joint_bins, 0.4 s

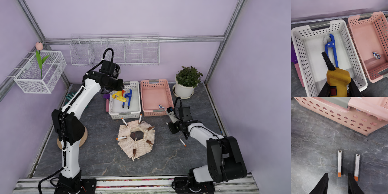R joints 9 82 39 -15 -12 -18, 322 -222 45, 49 28 -83, 49 -87 -1, 33. L joints -22 122 126 -57 6 -12, 500 91 217, 51 -32 -80, -26 -94 21, 29. Camera -136 -53 874, 64 -1 -77, -2 -100 0

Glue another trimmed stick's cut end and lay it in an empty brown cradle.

126 138 116 149 127 129 76 128 128 128 128 128 128 0
